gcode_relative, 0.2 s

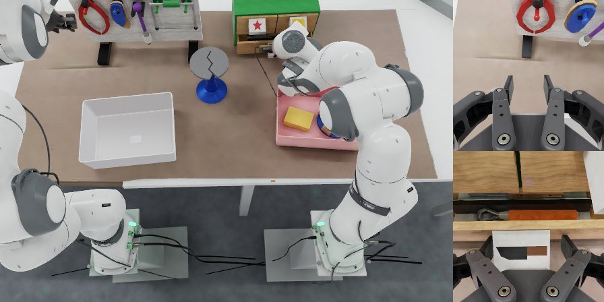R 690 -209 43, 59 1 -80, 2 -100 1, 88. L 527 482 343, 49 4 -87, 8 -100 0, 44. Camera -192 -12 1110, 38 1 -92, 0 -100 -1

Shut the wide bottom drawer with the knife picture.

T1 G91 G1 X7.1 Y-0.2 Z0.1
T2 G91 G1 X0.0 Y0.0 Z0.0 A0.0 B0.0 C0.0 S43.5
